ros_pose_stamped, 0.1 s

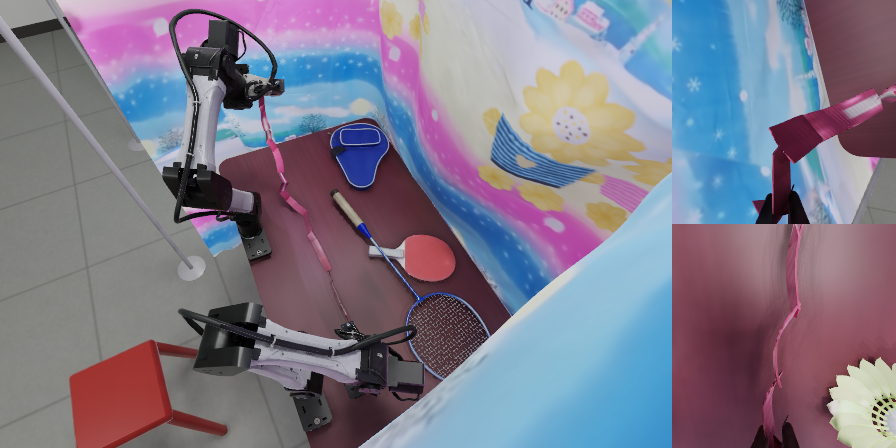R 135 -279 60, 8 11 -99, 100 -3 8, 6. L 105 427 332, 29 55 -79, -28 -74 -61, 6. Camera 17 -389 956, 20 49 -85, 92 -39 0
right_pose: {position: {x: 0.1347, y: -0.2789, z: 0.0601}, orientation: {x: -0.716, y: -0.695, z: -0.068, w: 0.011}}
right_gripper: {position: 0.0064}
left_pose: {position: {x: 0.1051, y: 0.4271, z: 0.3322}, orientation: {x: -0.928, y: 0.183, z: -0.092, w: 0.312}}
left_gripper: {position: 0.0060}

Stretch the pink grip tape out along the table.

right_pose: {position: {x: 0.1101, y: -0.3226, z: 0.0528}, orientation: {x: -0.829, y: -0.556, z: -0.063, w: -0.022}}
right_gripper: {position: 0.0000}
left_pose: {position: {x: 0.0945, y: 0.4389, z: 0.3479}, orientation: {x: -0.916, y: 0.219, z: -0.058, w: 0.332}}
left_gripper: {position: 0.0039}
